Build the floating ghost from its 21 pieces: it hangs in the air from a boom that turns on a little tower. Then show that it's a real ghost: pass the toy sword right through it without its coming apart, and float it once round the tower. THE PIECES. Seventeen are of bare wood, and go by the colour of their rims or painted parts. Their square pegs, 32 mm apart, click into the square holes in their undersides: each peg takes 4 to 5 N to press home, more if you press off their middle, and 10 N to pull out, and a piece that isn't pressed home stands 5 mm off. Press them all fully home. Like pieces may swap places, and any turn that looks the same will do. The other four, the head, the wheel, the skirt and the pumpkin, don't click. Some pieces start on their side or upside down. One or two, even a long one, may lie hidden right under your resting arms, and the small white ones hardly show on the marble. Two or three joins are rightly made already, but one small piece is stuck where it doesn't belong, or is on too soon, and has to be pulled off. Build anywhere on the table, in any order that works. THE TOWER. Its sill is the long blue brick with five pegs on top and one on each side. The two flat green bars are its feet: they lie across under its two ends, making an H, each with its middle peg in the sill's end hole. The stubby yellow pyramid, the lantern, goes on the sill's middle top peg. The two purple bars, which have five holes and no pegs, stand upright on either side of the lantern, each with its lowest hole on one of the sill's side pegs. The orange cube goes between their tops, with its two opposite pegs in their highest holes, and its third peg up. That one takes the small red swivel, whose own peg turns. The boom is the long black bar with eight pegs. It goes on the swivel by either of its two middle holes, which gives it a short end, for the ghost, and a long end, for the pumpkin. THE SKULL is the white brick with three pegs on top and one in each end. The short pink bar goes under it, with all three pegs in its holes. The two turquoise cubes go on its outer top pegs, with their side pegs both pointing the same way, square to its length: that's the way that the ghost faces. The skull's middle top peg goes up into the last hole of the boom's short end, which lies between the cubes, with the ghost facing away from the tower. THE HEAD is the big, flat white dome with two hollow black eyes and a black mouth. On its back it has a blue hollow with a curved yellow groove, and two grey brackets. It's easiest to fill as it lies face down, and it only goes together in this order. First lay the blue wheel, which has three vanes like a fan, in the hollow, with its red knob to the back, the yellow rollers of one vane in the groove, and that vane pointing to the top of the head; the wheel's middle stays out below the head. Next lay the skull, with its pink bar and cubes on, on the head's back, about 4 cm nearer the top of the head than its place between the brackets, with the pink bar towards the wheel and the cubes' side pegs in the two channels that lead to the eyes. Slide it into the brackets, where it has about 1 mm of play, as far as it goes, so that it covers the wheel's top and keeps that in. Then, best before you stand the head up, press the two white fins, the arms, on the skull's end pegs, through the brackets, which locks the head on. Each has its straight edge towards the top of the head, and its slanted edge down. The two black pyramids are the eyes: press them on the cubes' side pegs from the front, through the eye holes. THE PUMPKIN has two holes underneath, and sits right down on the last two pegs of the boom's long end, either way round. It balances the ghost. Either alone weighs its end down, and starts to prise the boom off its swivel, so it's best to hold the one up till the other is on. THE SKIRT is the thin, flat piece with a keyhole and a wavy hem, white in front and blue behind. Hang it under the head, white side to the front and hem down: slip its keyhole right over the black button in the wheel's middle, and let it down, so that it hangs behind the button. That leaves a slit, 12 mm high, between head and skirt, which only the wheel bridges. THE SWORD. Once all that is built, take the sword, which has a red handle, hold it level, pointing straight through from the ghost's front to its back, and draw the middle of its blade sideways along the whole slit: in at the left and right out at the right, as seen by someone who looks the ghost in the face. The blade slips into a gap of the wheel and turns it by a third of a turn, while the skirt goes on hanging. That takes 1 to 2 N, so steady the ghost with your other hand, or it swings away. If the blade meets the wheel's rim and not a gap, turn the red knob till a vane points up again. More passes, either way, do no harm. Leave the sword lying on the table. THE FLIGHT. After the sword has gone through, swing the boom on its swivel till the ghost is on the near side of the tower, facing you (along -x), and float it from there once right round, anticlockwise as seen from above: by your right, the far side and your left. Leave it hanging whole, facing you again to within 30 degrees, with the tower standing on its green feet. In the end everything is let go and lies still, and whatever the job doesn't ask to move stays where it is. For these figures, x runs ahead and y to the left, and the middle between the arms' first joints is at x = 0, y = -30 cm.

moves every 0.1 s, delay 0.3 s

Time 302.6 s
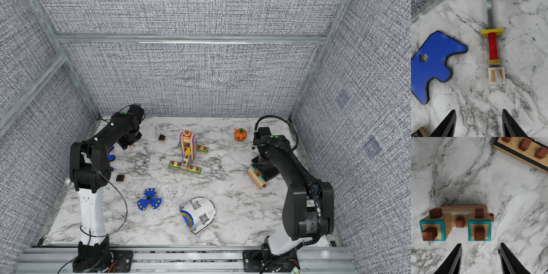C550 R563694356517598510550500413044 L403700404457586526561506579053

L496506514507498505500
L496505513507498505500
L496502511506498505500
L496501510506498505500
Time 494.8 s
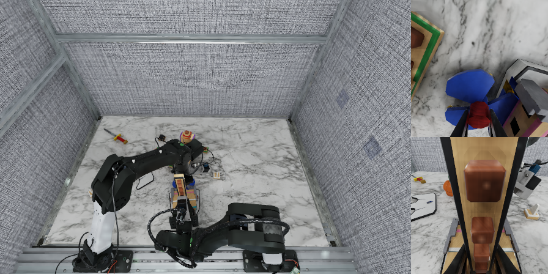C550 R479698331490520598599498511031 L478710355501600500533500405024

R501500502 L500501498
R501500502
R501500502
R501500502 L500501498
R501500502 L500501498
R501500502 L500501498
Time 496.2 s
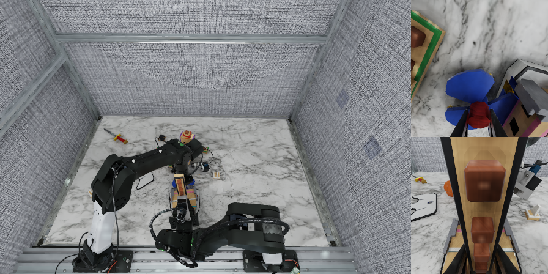C550 R479698331489519598599498512031 L477710355501600500533500406024

R499505506499498498490 L501501498
R499505507498498498490 L501501498
R499505505498499498490 L501501497
R499506502 L501501497
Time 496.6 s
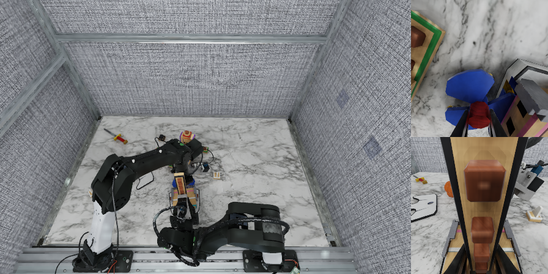C550 R479698332488519597599499513031 L477710355501600500533500406024

R499506501 L500501497
R499505501 L500501498
R499505501 L500501497
R499506501 L500501497
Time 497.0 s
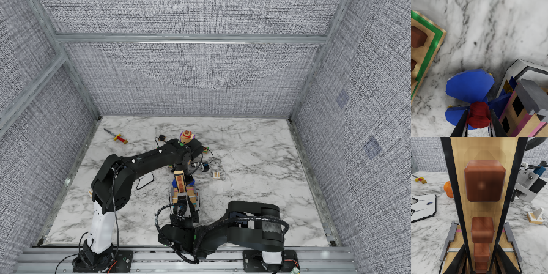C550 R479698334488520597599498513031 L477710356500600500533500406023

R499505501 L500502497
R499506501 L500502497
R499506501 L500501497
R500505501 L500501498
R500504501 L500501498
R500502500499499499490 L500501498
R500501500500500500490 L500500499
R500500500 L500500499500500500514
L500500499500500500512
L500500499500500500510
L500496498
L500492497
L500491497
L499480497
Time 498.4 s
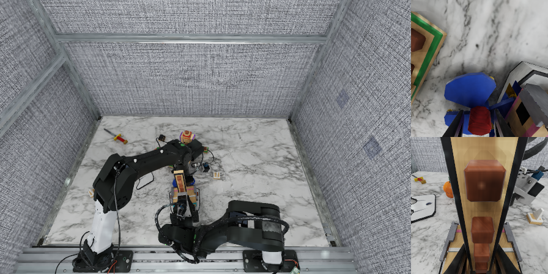C550 R479697334488519597599498513031 L478712356500600500533500406035

L499469497
R499500500 L491456496
L486448497501499499500
L483449497
R499500500500500500530 L474449498503497499519
R499500500500500500530 L467452497504497499519
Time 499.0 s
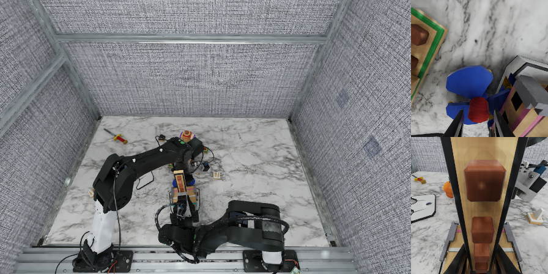C550 R479697334488519597599498513031 L477708355498600498533499406035

R499500500500500500526 L460454496503497500511
L467464496503498501500
L465471494502499502500
L461476492502499503500
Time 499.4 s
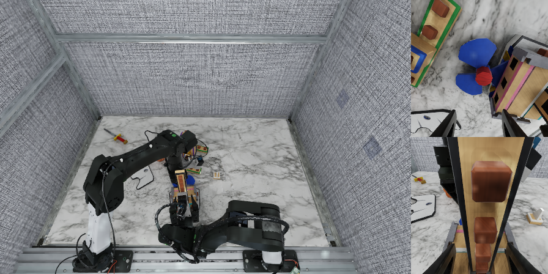C550 R479697334488519597599498513059 L470698355498600498537499407053

L454475492502498503500
L462475495503498502500
L462476495503499502500
L460480493502499502500
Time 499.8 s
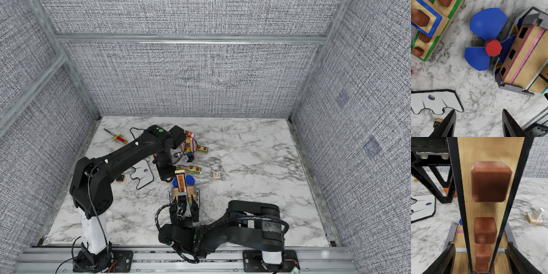C550 R479697334488519597599498513060 L459692354496600498541499409053

L453481492501498503500
L461481493502499502500
L462483493502500502500
R500500499 L460487492502500503500
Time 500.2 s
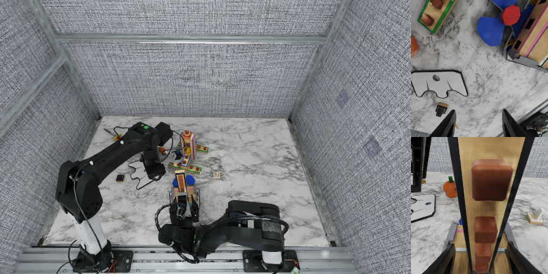C550 R479698334488520597599497513060 L448688354494600497546500411053

R500500498 L453488492501498503500
L462488493502499503500
R502499493 L463489493502500503500
R503498487 L462493492501500503500
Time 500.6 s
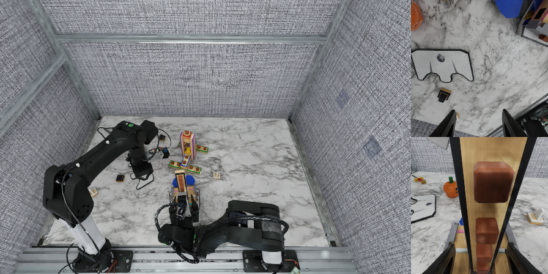C550 R479697334488519597599498513060 L435687353492600496550501413053

R503496481 L455495491501499503500
R503495484 L463494494
R505492482 L465495495502501502500
R508490478 L464498497502501502500
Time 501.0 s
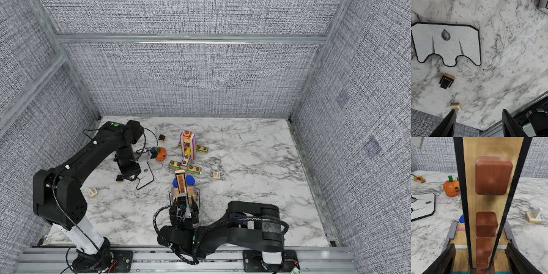C550 R479698332488520597599496513060 L423687352490599494554500416053

R508487472 L457502496502499503500
R510488478 L466499496502500502500
R514491485 L468500497503501503500
R518494489 L467502498503501503500
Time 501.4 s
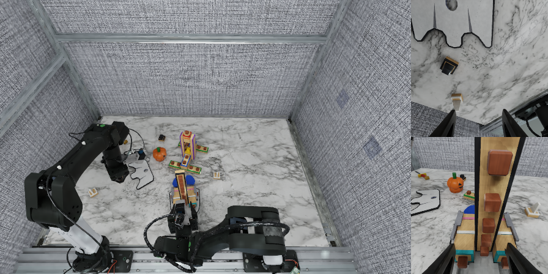C550 R478698326487520597599496514060 L411689350489599491557499418053

R515493488501502498500 L459507497502499503500
R512494489 L467504498503500503500
R519495491500501494500 L469506500502501503500
R525497493500501491500 L471509500501502502500
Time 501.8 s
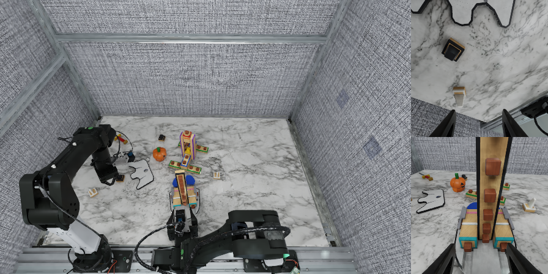C550 R479695320487521597599499513060 L400692349488599488561498421053

R526496492499501489500 L470511499501501502500
R523495493499501491500 L474512498
R523495493498501490494 L481510499500502502500
R524497494497502489494 L485508501
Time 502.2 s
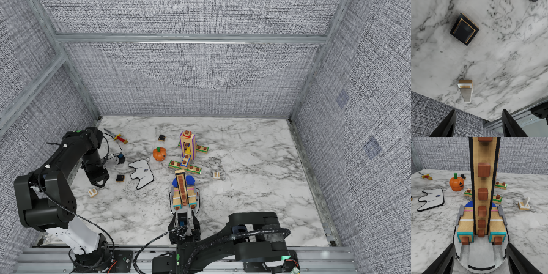C550 R482694317488522597599497513060 L390695348487598488563500423053

R524497494496502488500 L487506501500502502500
R522497495496502489500 L489505499
R522498496496501489500 L490504499
R521499496496501490500 L491504498500501502500
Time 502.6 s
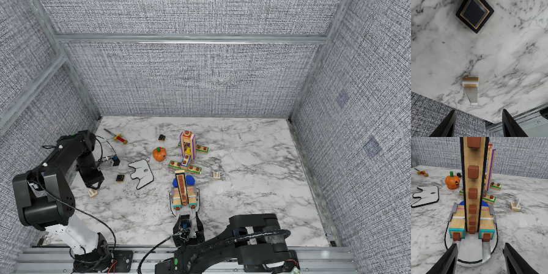C550 R486692315490523597599491512054 L384699348486598488564499423053

R520497496496501491500 L491504498
R521496496496502491500 L491503498
R519496496496502492500 L492502498
R516496498497501494500 L494500498
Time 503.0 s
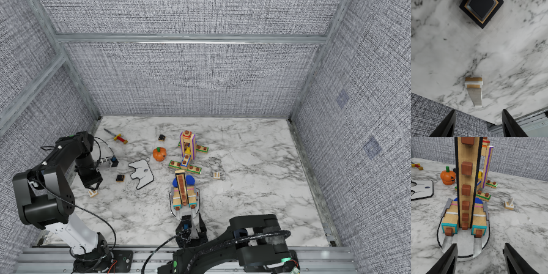C550 R489692314492525596598485512054 L382701348486598488564499423053

R513496498498501496500 L496500498
R511496499498501497500 L497499498
R511496499498501496500 L497499497
R511497499498501496500 L497499497
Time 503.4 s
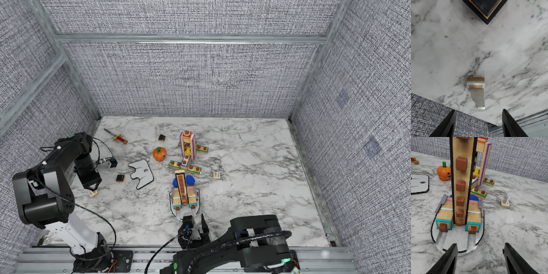C550 R491692313494527596598481511054 L381702348486598488564500423053

R510496499498501496500 L497499497
R510496499498501496500 L497498497
R510496499499501497500 L497499497
R510496499499501497500 L497498498
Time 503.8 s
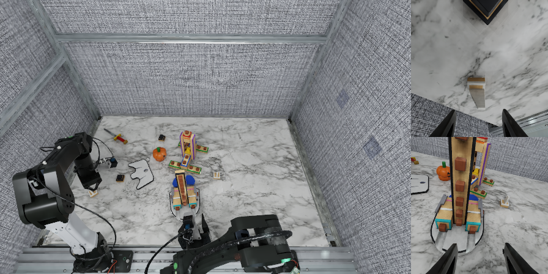C550 R491692313494528596598481511054 L381703348486598488564500423053

R509496499499501497500 L498498498
R509496499499500497500 L498498498
R509496499499500496500 L498498498
R509497499499500496500 L498498498
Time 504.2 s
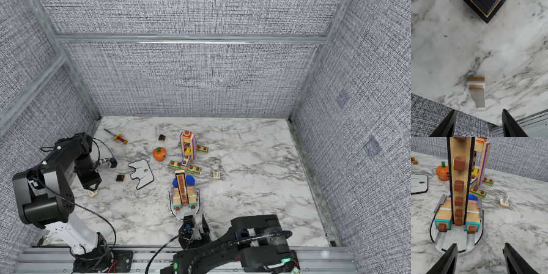C550 R492692313495528596598481511054 L380703348485598488564500423053

R509497499499500496500 L498498498
R509497499499500496500 L498498498
R509497499499500496500 L498498498
R509497499499500496500 L499498499
R508497499499500496500 L499497500
R508498500499501497500 L500497500
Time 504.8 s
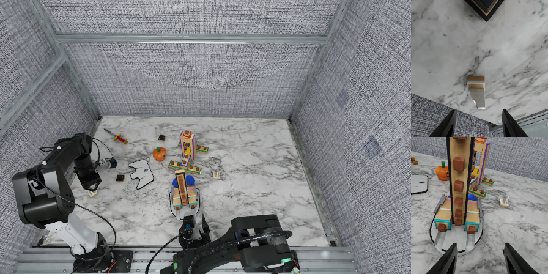C550 R492692313495528596598481511054 L380703348485598487564500423053

R506500500 L500497501
R505501500 L500497500
R504501500 L500497500
R503501500 L500497501
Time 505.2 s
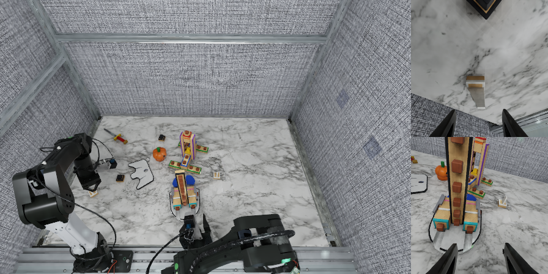C550 R493691313495528596597480511054 L380703347485598487563499423053

R502501500 L500497501
R502501500 L500497500
R514499498496501492500 L496501500500499500500
R526497495493501484500 L493504500
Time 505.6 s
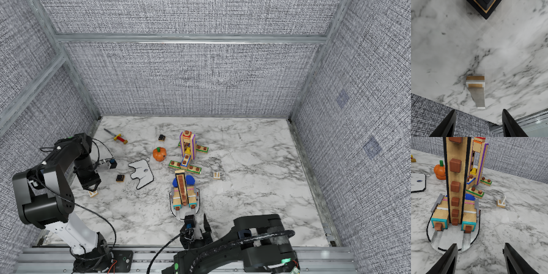C550 R493691313495529596597479511054 L380703347485598487563499423053

R535495495490501478500 L493504500
R540496496488501474500 L496504501
R541499499487501471500 L499503501
R540500500486501470500 L500502501
R538501501485500470500 L501502500
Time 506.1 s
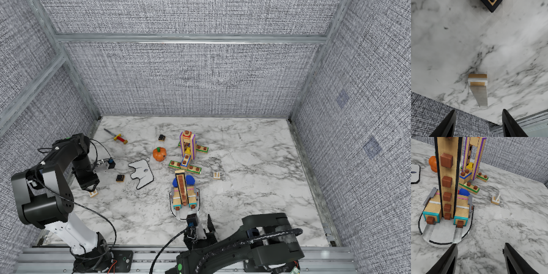C550 R499689311499535594595471512054 L378703347485598487564500424053

R537502502484499470500 L501502500
R536503505483498470500 L501502500
R534504506482497471500
R531505507481495472500
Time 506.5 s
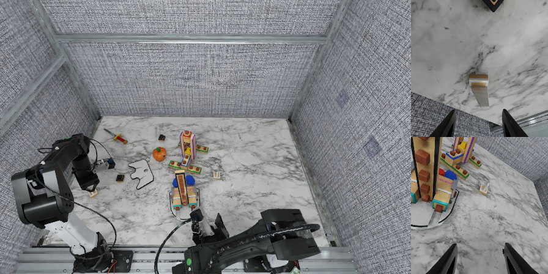C550 R508687311508547588586452518054 L378704347485598487564500423053

R529505507480494473500
R526506509478492474500
R524507510477491475500
R520509512476490477500
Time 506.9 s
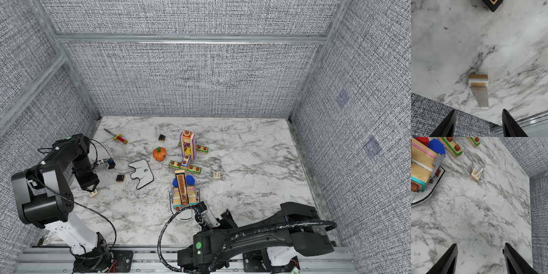C550 R516686313518558579573438529054 L378704347485598487564500423053

R515510513476488479500
R508511516475487482500
R503510518474486485500
R498509522474485489500
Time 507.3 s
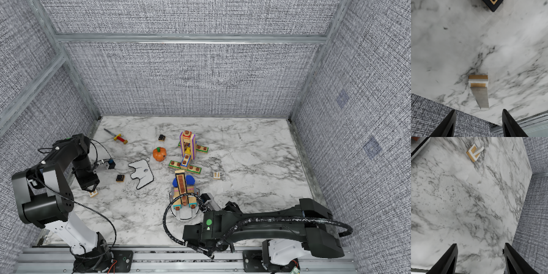C550 R525687318529569567557432545054 L378704347485598487564500423053

R493509524474484492500
R490512528474482494500
R487515531473481495500
R483516535473480497500
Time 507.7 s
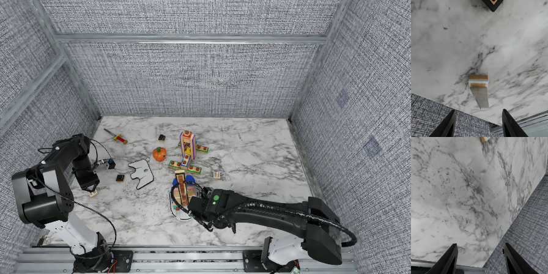C550 R530688325537578551543437565054 L378704347485598487564500423053

R480516538473480499500
R477517540475480502500
R476518541476480504500
R479515531481483505500
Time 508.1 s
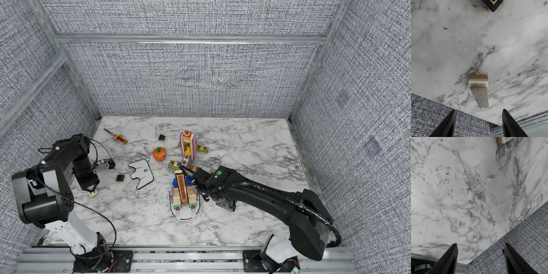C550 R530691335538586534531454583054 L378704347485598487564500423053

R478515531483484506500
R478515532484485506500
R479515532485487506500
R481516530486489506500
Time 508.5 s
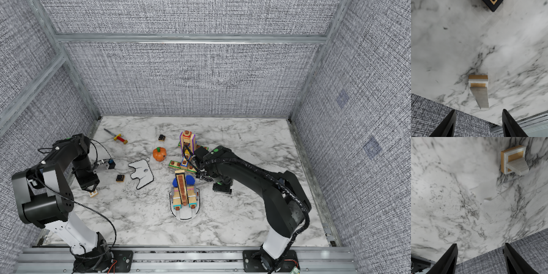C550 R525695347533592519519474595054 L378704347485598487564500423053

R483515523487490505500
R484513520488491505500
R488512514490493504500
R491511510491495503500
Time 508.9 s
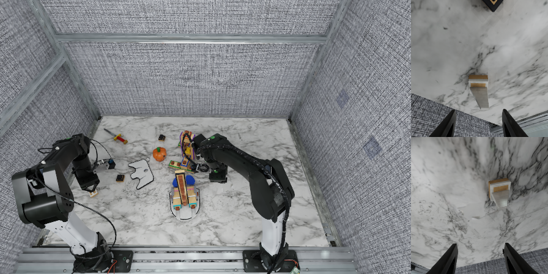C550 R519698358527596511509486599054 L378704347485598487564500423053

R492510508492496502500
R492510508493497502500
R493511507494497502500
R495511506494498502500
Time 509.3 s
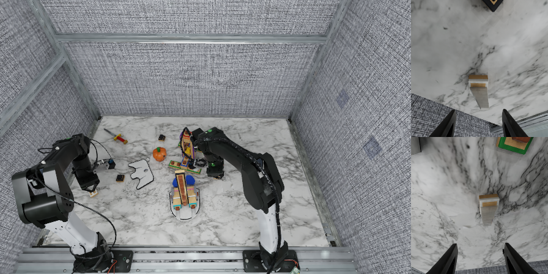C550 R516700364524597507504492600054 L378704347485598487564500423053

R495510505495498502500
R495510507495499502500
R495510507495499502500
R496509505495499502500
